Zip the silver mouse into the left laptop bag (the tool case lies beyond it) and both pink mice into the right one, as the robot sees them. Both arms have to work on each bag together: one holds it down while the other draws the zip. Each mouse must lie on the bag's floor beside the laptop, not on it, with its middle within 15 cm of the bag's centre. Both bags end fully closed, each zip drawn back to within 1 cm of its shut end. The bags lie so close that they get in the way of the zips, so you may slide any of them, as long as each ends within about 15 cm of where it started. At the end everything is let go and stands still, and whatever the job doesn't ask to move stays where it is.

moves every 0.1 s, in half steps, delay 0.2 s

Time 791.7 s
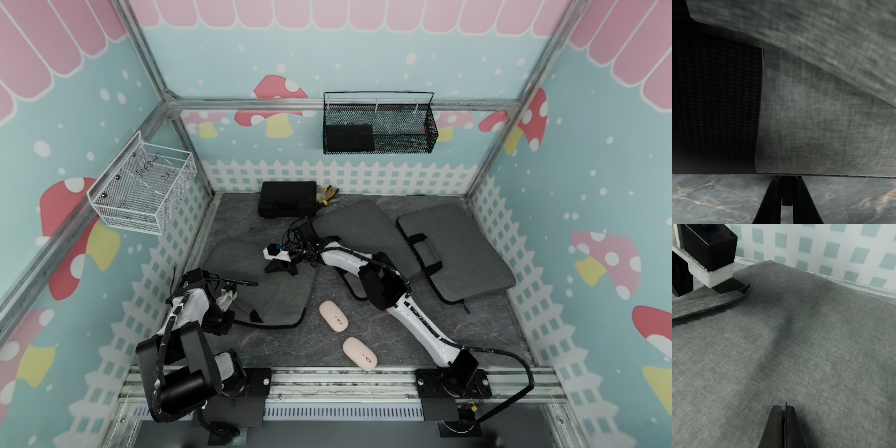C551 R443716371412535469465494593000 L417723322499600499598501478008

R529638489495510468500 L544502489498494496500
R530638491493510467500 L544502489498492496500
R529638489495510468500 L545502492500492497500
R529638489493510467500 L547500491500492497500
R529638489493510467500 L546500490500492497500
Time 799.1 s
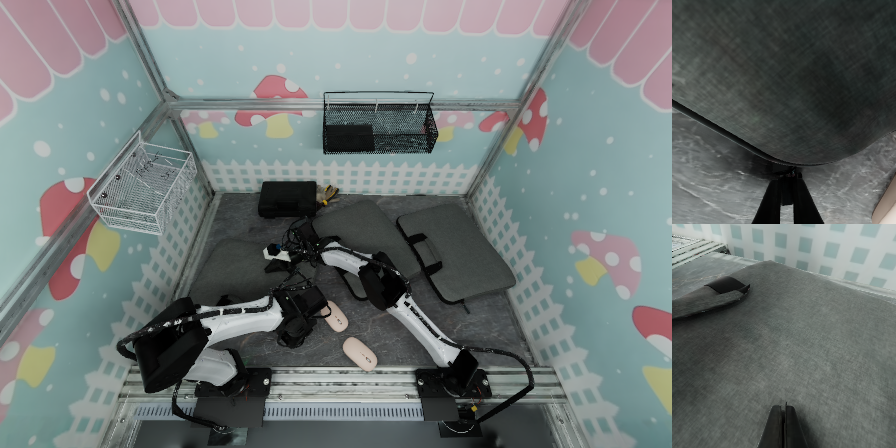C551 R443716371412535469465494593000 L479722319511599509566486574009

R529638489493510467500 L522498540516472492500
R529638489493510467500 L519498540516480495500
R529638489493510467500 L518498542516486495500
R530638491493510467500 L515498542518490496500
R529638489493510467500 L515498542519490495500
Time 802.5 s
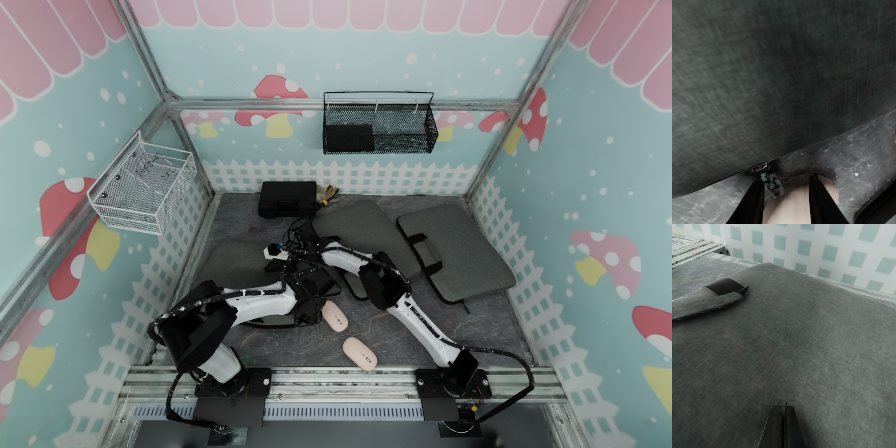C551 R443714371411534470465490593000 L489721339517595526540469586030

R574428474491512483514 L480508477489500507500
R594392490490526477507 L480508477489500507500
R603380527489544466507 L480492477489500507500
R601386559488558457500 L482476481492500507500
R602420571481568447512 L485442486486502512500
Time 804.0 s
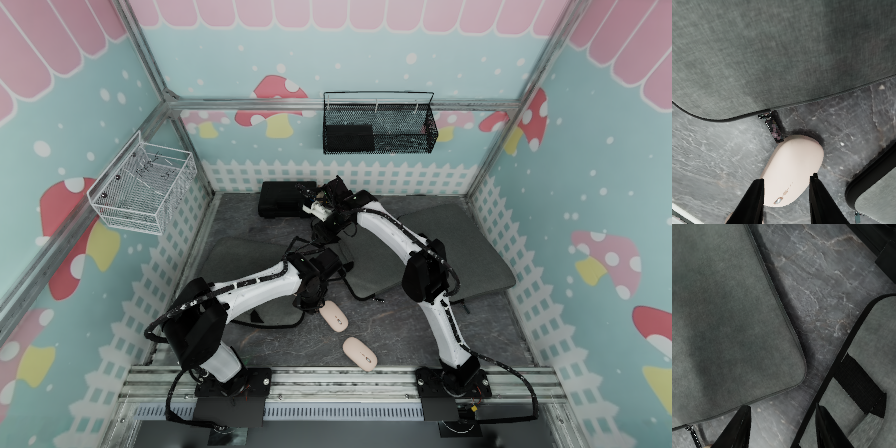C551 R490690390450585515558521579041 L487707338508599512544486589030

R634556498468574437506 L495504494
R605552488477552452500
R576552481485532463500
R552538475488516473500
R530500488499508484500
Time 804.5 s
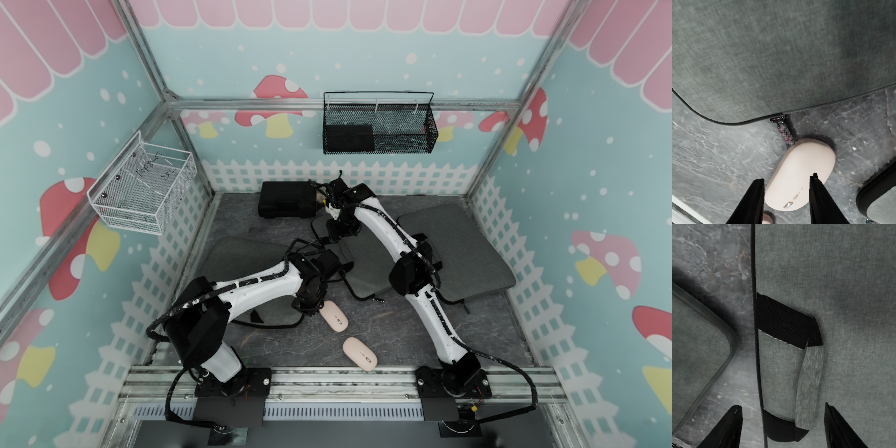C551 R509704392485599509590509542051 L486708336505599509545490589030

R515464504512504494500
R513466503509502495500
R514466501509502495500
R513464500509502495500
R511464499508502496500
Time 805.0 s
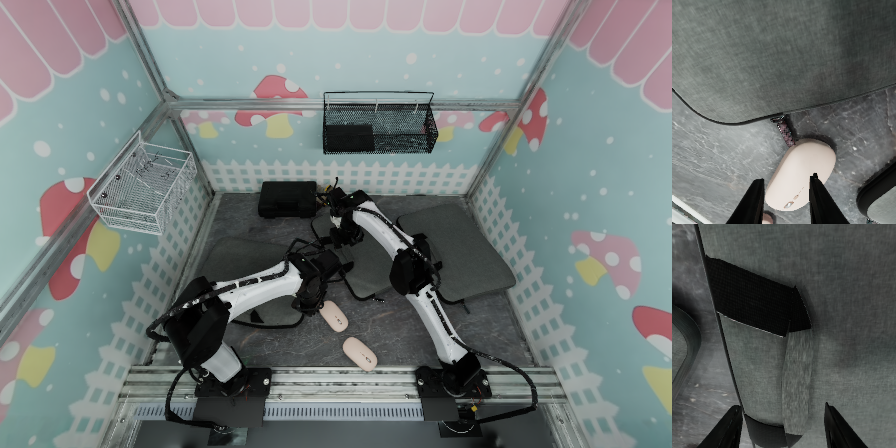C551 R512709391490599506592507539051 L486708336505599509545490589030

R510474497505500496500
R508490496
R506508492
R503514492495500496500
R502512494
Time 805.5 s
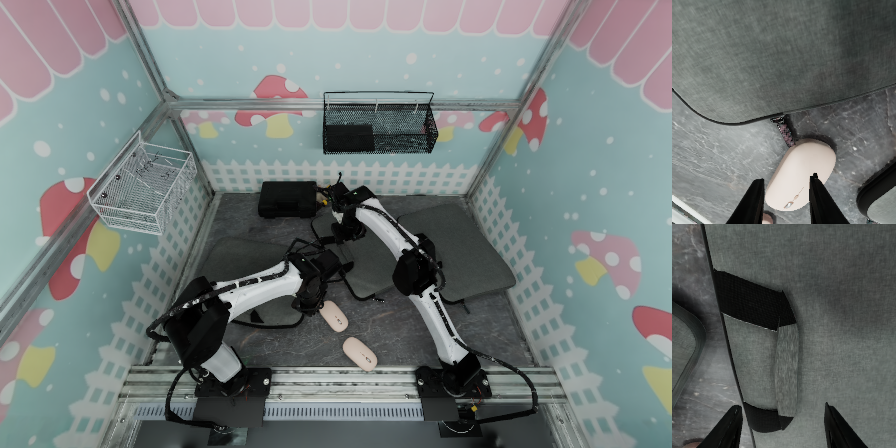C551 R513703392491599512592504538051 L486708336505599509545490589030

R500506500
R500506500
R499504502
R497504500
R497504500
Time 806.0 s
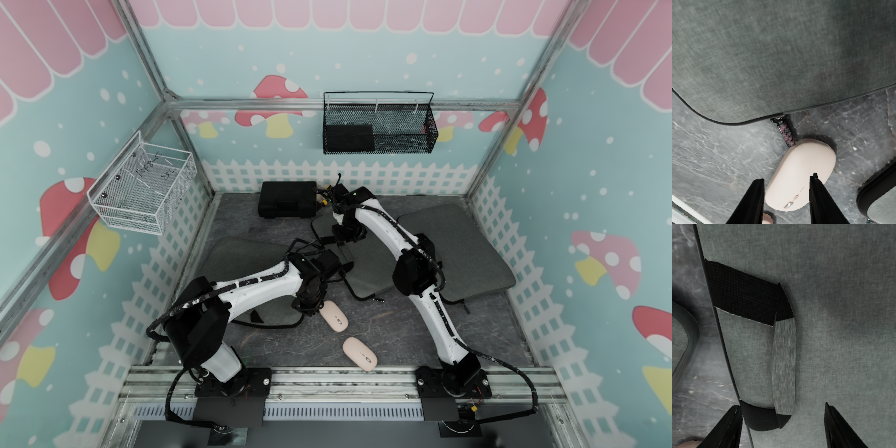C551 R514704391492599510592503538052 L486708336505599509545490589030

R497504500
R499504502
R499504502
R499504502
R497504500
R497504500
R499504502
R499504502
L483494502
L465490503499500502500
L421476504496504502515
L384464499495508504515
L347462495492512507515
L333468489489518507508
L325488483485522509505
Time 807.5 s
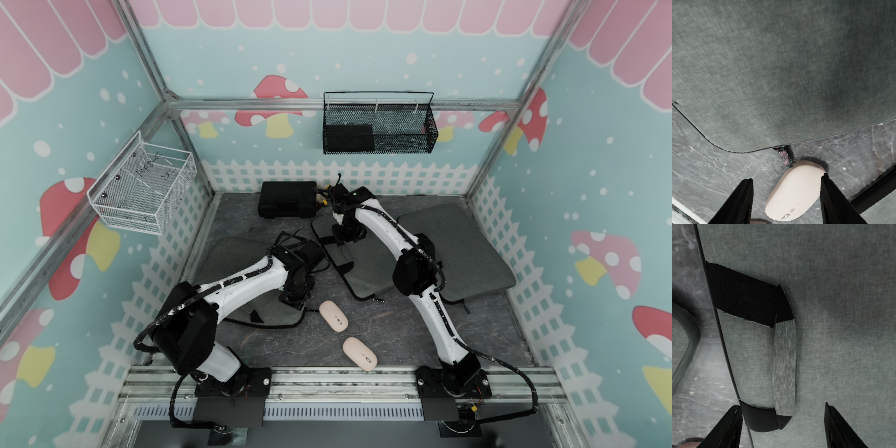C551 R514704391492599511592503538052 L471703341506599510541489590048

L328502480484526508500
L345508478485530506500
L361508483486532505500
L403506485490532503500
L433506488492528501500
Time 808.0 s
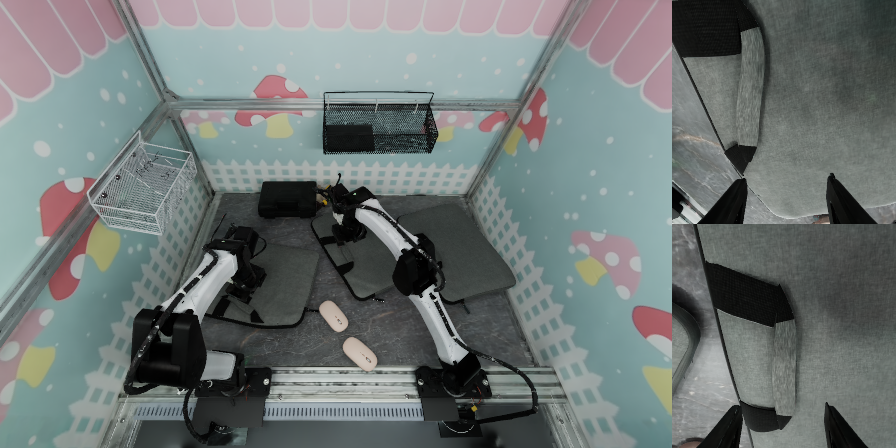C551 R514704391492599511592503538052 L438702343502600504541496591052

L469502491494524501500
L489498494497518500500
L498494496499512502500
L501494496499506502500
L501494496
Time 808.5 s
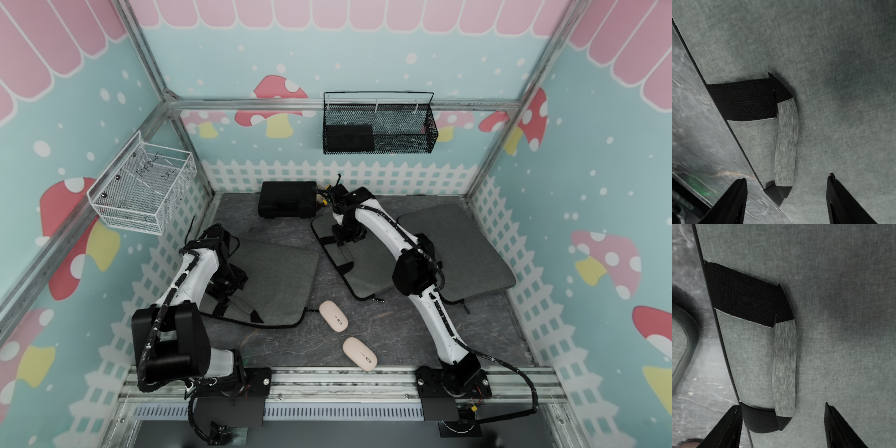C551 R514704391492599510592503538052 L426703342501600500552499586052

L501494496
L501494498
L500494500
L500496500
hold
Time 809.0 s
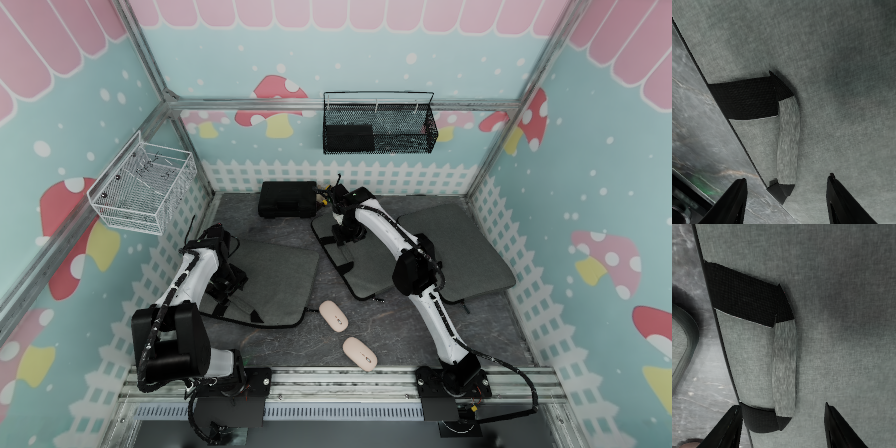C551 R514704391492599510592503538052 L426703341501600499552500585052

hold
hold
R500512500 L499516502500502500500
R497526500503498502500 L500536503
R496540499 L500554503500504500500
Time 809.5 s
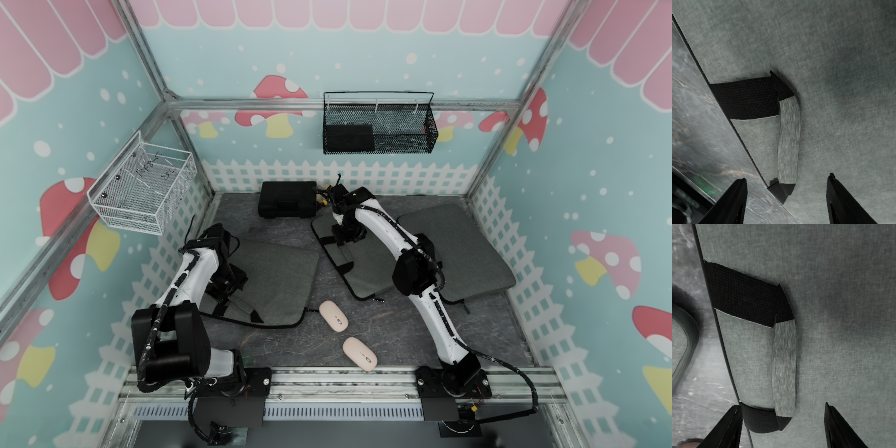C551 R514704391492599510592503538052 L426703341501600499552500585052

R493532502509498507500 L502568501
R485498516517500511500 L502566504
R482484519520498513500 L501558508
R484498518514500511500 L500548510
R489506511511498509500 L499542507
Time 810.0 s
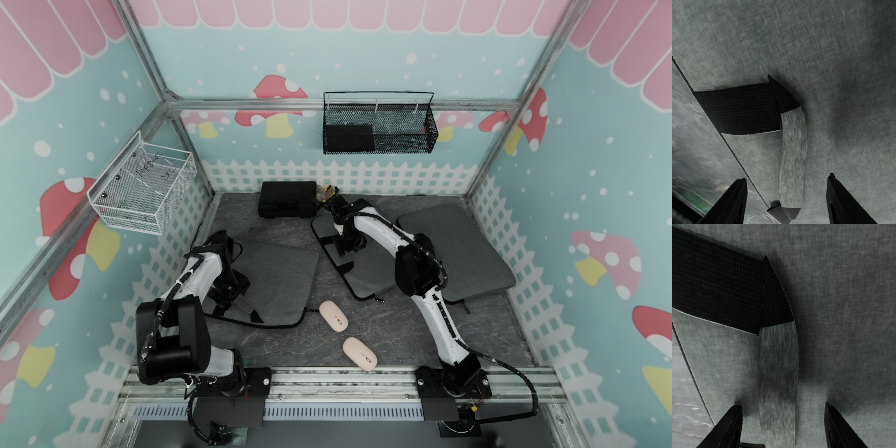C551 R515716390494599508592502538052 L426712340501600498554501584052

R489510511508498506500 L501532506
R489516511506498505500 L500524503
R489516511506498505500 L500518500
R489516511506498505500 L500518497
R489516511506498505500 L501518496498502499460
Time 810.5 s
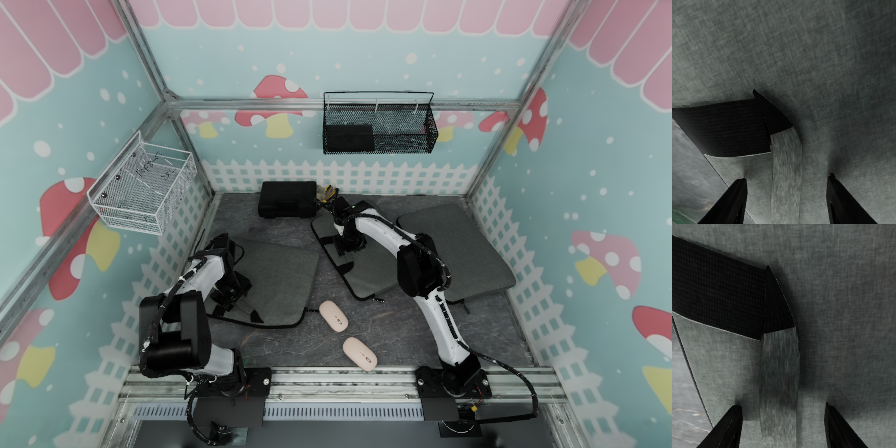C551 R515716390493599510592503538052 L426715342501600500554499584052

R489516511505498504500 L499518494498502499460
R489516511505498504500 L501514496498500499467
R489516511505498504500 L502512497498500499482
R489516511505498504500 L502512494498502499484
R489516511505498504500 L502512494498500499484
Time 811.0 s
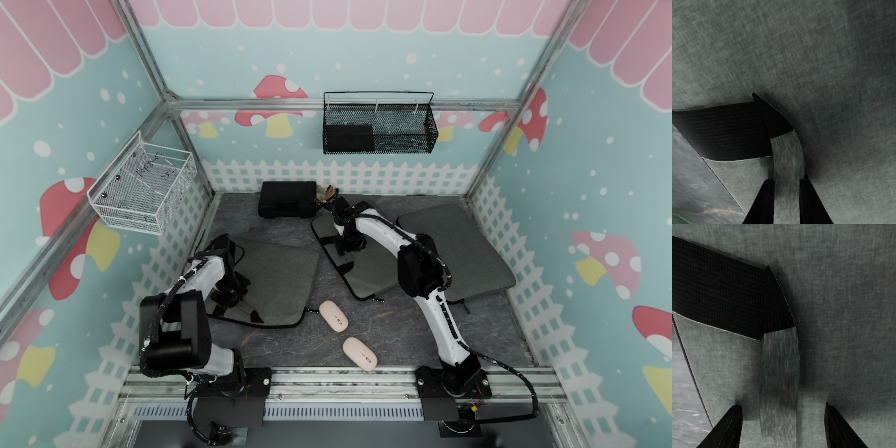C551 R515716390493599511592503538052 L426716342500600500554500584016

R489516511505498504500 L502512494498500499484
R489516511505498504460 L502512494
R489516511505498504460 L502512494
R485516506504498505466 L502512494
R492516507503498502481 L501512496
R492516507503498502482 L502512494
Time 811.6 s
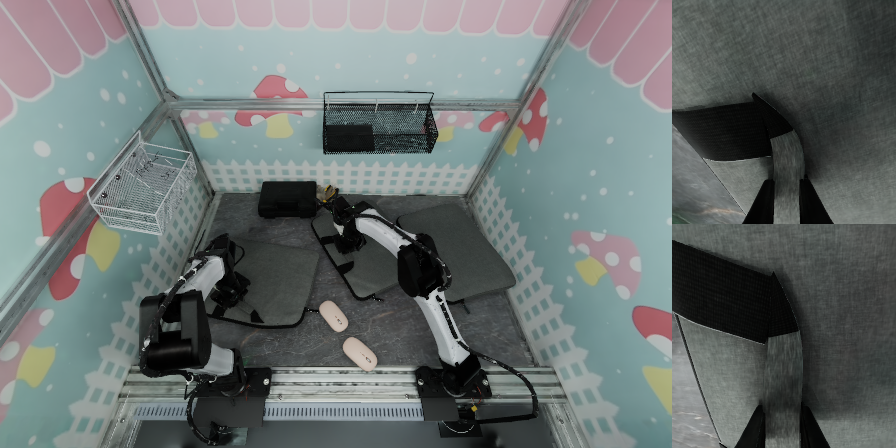C551 R514716391492599512592503538018 L426716342500600500554500584016

R492516507503498502482 L502512494
R492516507503498502482 L502512494
R492516507 L502512494
R492516507 L502512494
R492516507 L502512494
R492516507 L502512494
R492516507 L502512494
R492516507 L502512494
R492516507 L501512496
R492516507 L502512494
R492516507 L502512494
R492516507 L502512494
R492516507 L502512494
R492516507 L502512494
R491502498502498501490 L493500492
R489490489500494500490 L486488492500500500490
R484490482500490500490 L478490486
R477490474500488500490 L469490481
R469490465500484500490 L462490473
R460492456499480502490 L461490469
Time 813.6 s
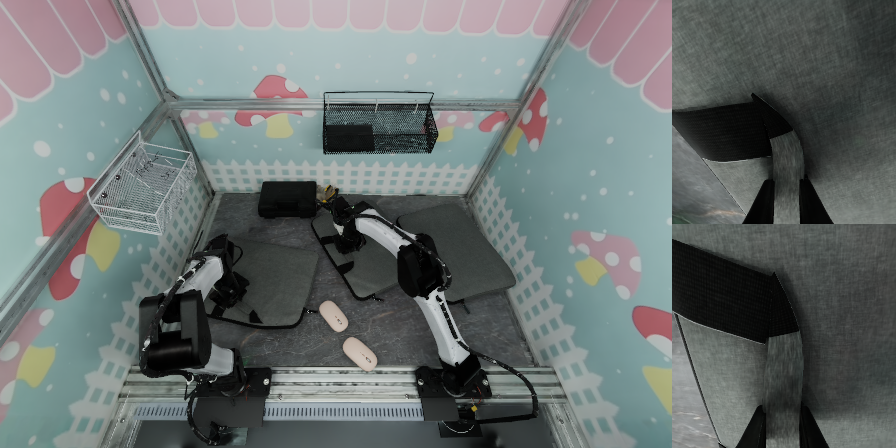C551 R514716391492599512592502539018 L425716341501600500555499583016

R453492446499474502490 L457490467
R448492439498472503490 L457490467
R445492437496470505490 L456490466
R447492438496470505490 L457490464
R451492442495470504490 L457490464
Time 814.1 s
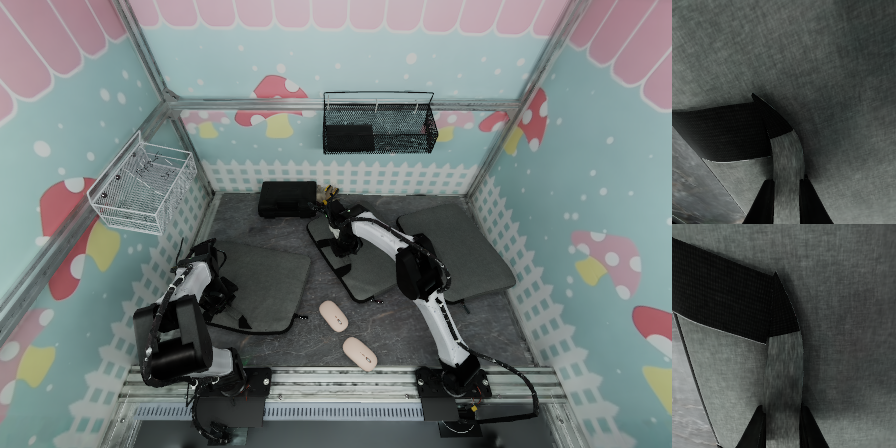C551 R510716386493599513589501545018 L416715336501600501555499583016

R454492442495470504490 L459490465
R456492443495472504490 L462490468
R459492442495472504490 L465490470
R461490446495474504490 L470490474
R464490449495474504490 L473490476
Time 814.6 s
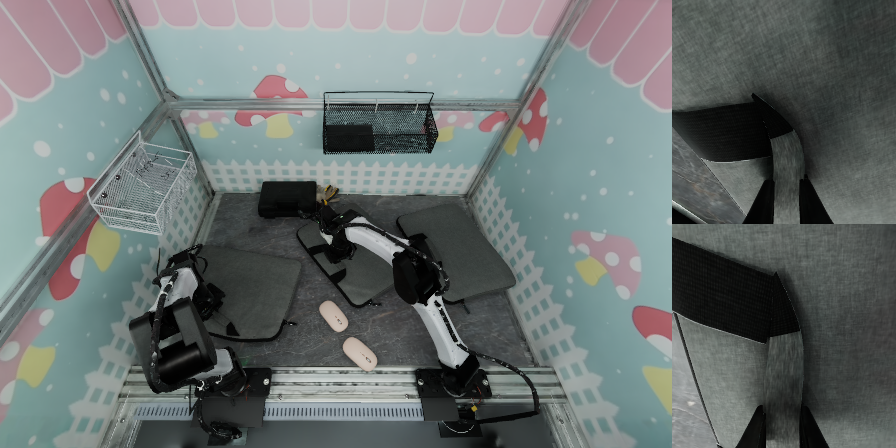C551 R505716382492599512585500553018 L409715331502600501555498583016

R470492457495478504490 L482490481
R477490462495482504490 L488490486
R481490465495484504490 L493490489
R483492466495484504490 L493490489
R483492466495484504490 L493490489
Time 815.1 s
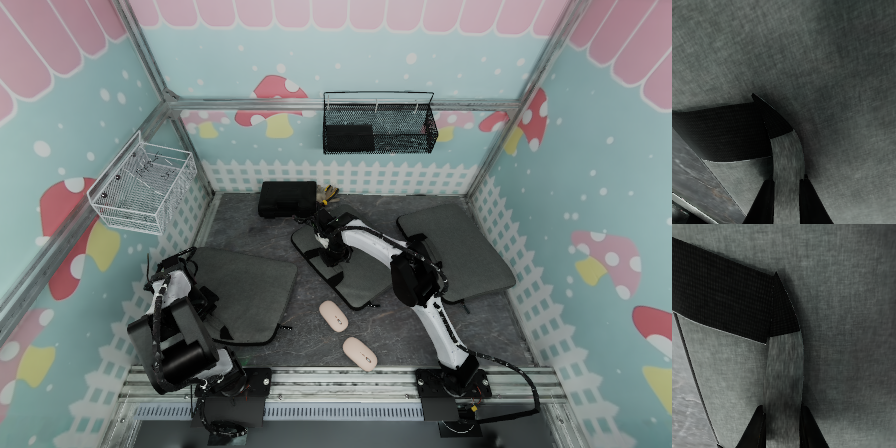C551 R502716379491599512582500557018 L406715329502600501556498583016

R482490468495484504490 L495490491
R484492472495486504490 L496492495
R487490475495488504490 L498492499
R489492479496490502490 L499494502
R490492480498492503490 L498496503
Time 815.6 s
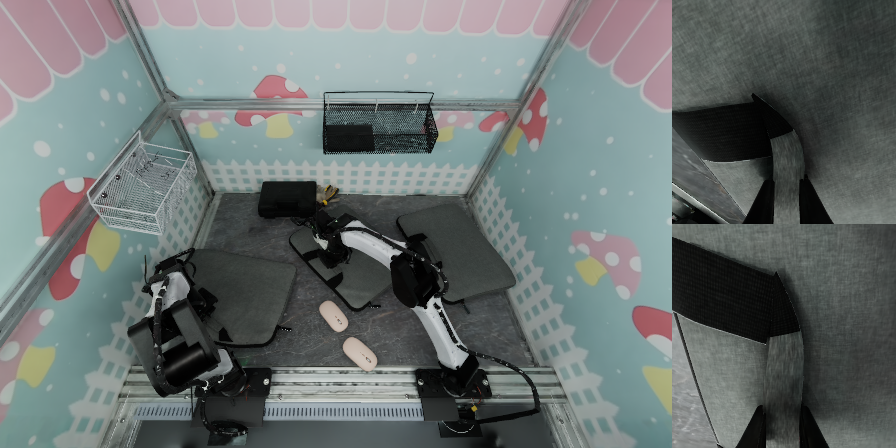C551 R502716377491599511580501560018 L406715328502600500555499583016

R492492484498494503490 L498496506
R493492489 L497498508
R497492498 L497498508
R497492500 L497498508
R498492503 L498498506
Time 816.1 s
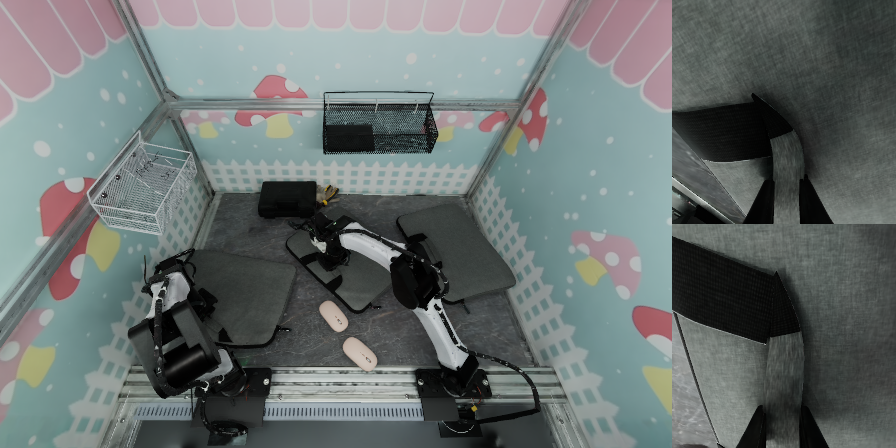C551 R500716375490599510577501563018 L406715327501600500555500584016

R498492503 L498498506
R498492503 L498498506
R499496502499502502535 L498498503502500501534
R500500500500500500535 L500500500500500500534
R502500501501500498527 L500500500500500500526
R513502515508504493500 L506506499
R519486518509506492500 L507492498496500495500
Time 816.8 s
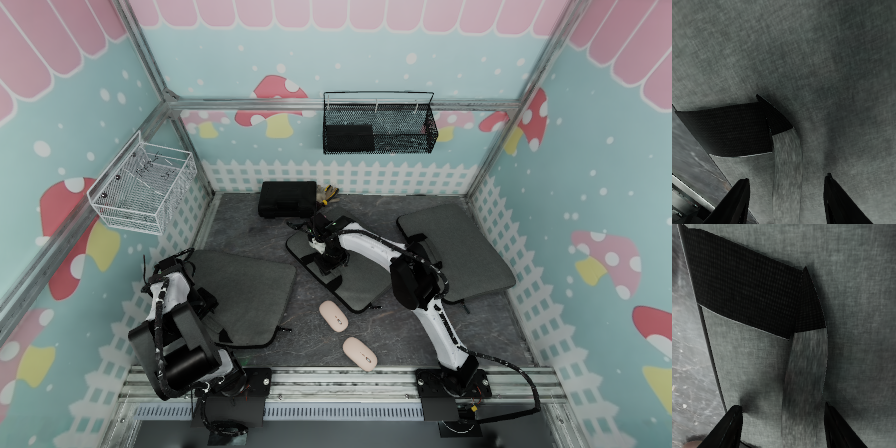C551 R498716372487599506576506565051 L405714327499600501555500584049

R521470516509506492500 L507476498496500495500
R535432514509508492500 L513436500498502493500
R547396514509508492500 L524408496498506493500
R595402531509514492500 L572418515507526491495
R641428547509520489500 L617442533513546490495
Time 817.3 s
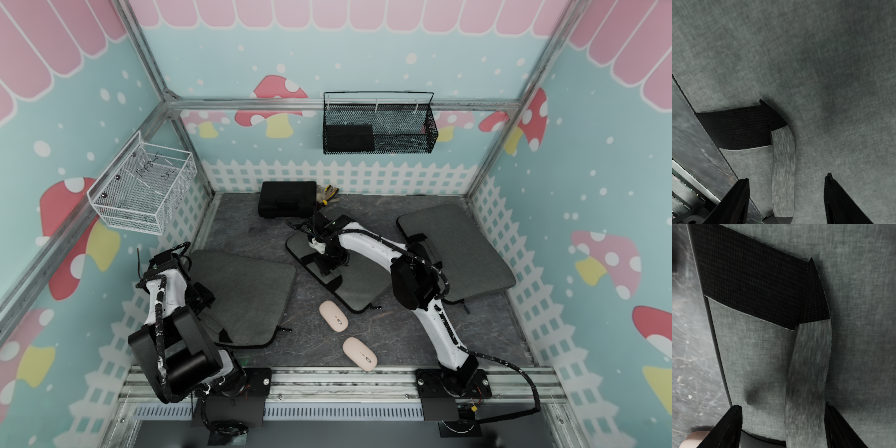C551 R499713371488599504575507565052 L403706330496600504555499583049

R684474560505526484500 L654480546517560488491
R701508568500530480500 L658498557523562487494
R695520566500526480500 L654506569527562488491
R683516561502522481500 L649512576529562489494
R680508559504520482500 L647512584533562490491
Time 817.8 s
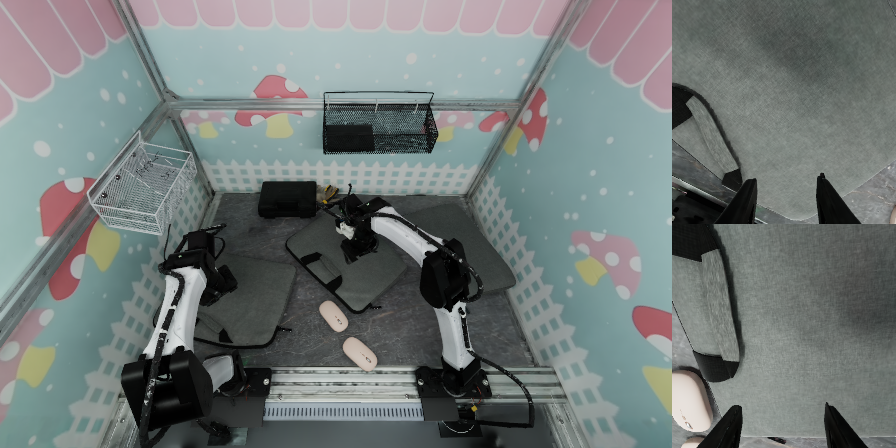C551 R527701376488599502583509555052 L429693341500597522585488552036

R680504559506520482500 L648510590535564491494
R683506554503520480500 L649514596535564494492
R687510549500520480500 L652512598536568495494
R688510548499518479500 L654506602541572496491
R691512548497518478500 L656496606545574494494
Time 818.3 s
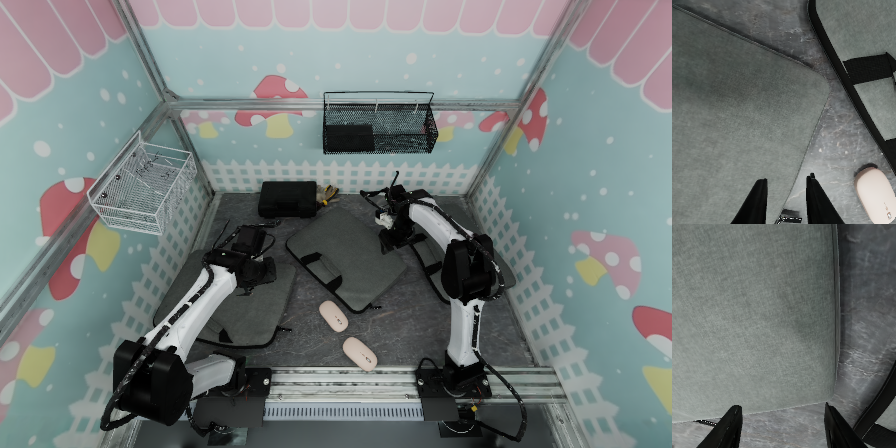C551 R558702385489599502590509542052 L457693355515591539598480508023

R678516545494516478500 L660488610548576494491
R665528535490516477500 L665484611549580492494
R634534520487512477500 L668484606549582495493
R607532510487508477500 L669484602549584495500
R576528503487506477500 L661486590546580496500
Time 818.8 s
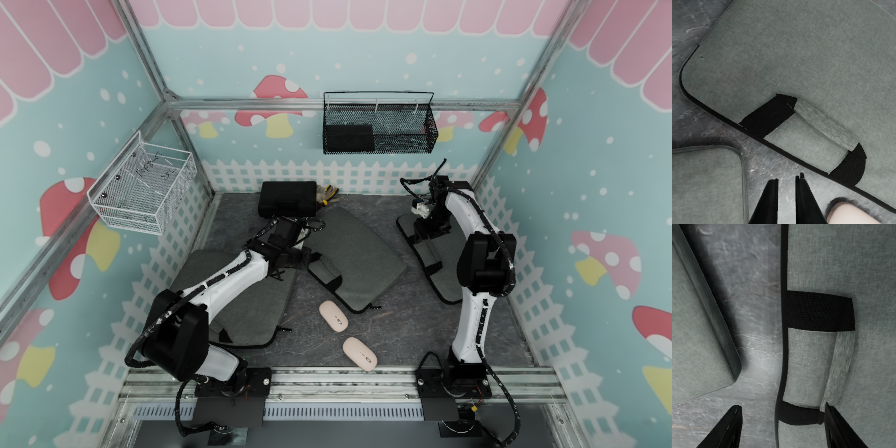C551 R584699393490599505594508532052 L482693372532581548592484465010

R558526500489504479500 L649488578542576495500
R548528497489504479500 L617494555535562494495
R548530497490506480500 L590500537526550495495
R547530498492506478500 L559506515516534495500
R548530500492506478500 L542510508509524495500
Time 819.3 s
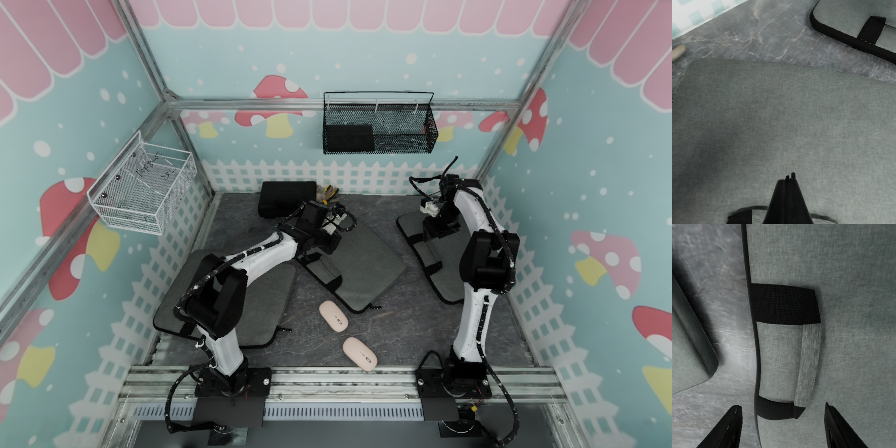C551 R590700394491600503595508531052 L507689388553569549570498428000

R540526501492504481500 L532514502504518495500
R534516501495504484500 L527518501501516496500
R527502501500504487500 L526520500501514496500
R521496499502504491500 L524522498500512497500
R511494499 L518520499500510497500
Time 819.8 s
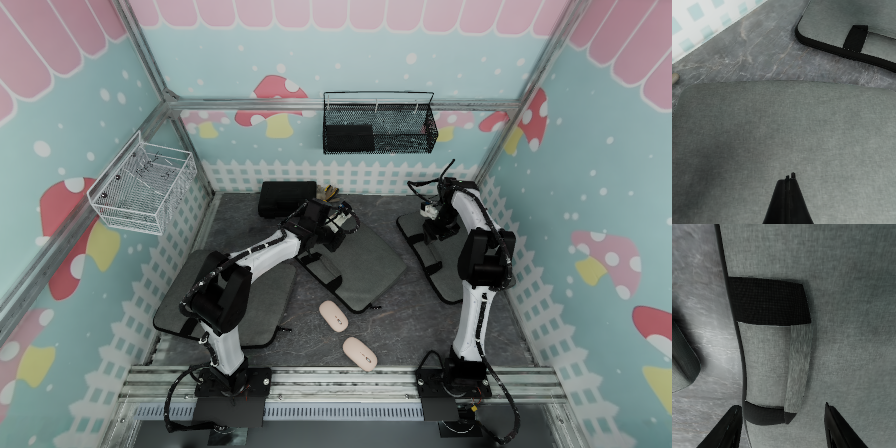C551 R593704394496600499595504531052 L510688389556567549565500424000

R504494501 L514512498500508497500
R499496502 L507502501
R497496500
R497496500
R497496500 L497504500
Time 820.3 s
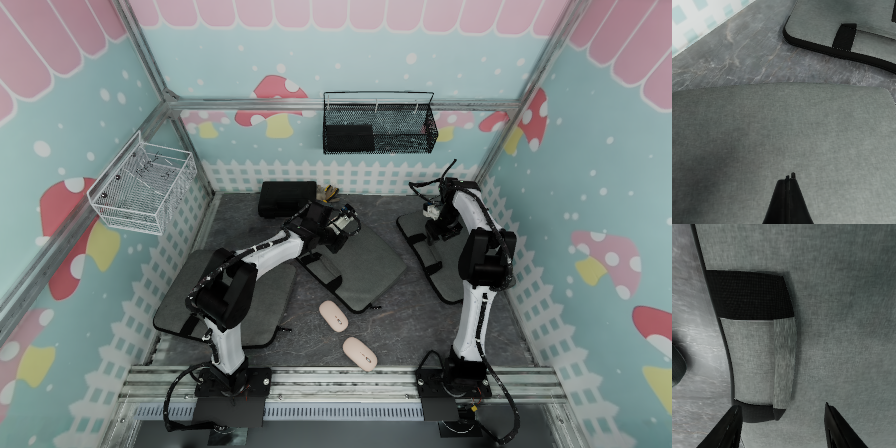C551 R595704394500600498596501530052 L513690389560566545561499421000

R496494499 L496504499
R497494500 L496504499
R498494499 L496504499
R498494499 L497504498
R498494499 L498504499
R499496502 L498504499
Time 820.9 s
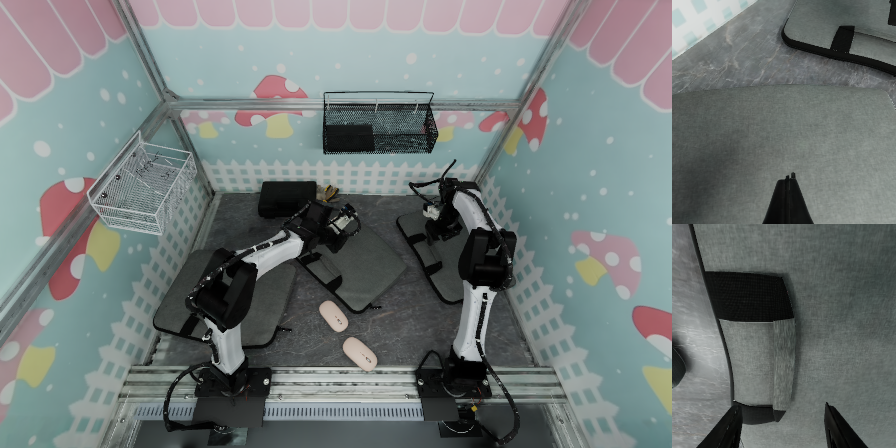C551 R595704394500600499596501529052 L513690389560565545561499420000

L497504500
L496504499
L498504499
L498504499
L498504499
L498504499
L498504499
R500518497 L498504499
R501536493 L497504500
R500554490 L497504500
R501556493500502500500 L498504499
